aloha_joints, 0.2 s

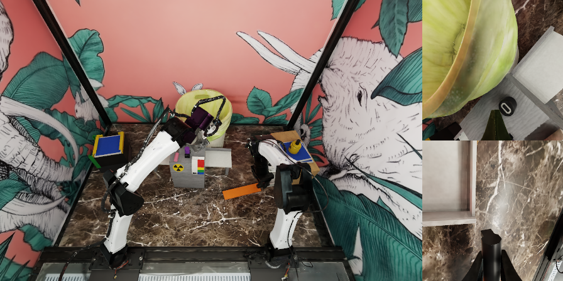R joints 8 109 83 -82 12 83, 282 -301 94, -28 -24 -93, -91 -23 33, 19. L joints -43 121 135 -70 -20 20, 405 -5 273, 59 -13 -79, -70 -56 -44, 0. Camera -122 -35 904, 63 -3 -77, -1 -100 3
[-0.758, 2.107, 2.350, -1.229, -0.343, 0.351, 0.00, 0.136, 1.909, 1.450, -1.435, 0.205, 1.448, 0.20]

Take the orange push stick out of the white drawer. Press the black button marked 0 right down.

[-0.758, 2.107, 2.350, -1.229, -0.343, 0.351, 0.00, 0.131, 1.842, 1.341, -1.432, 0.126, 1.694, 0.00]
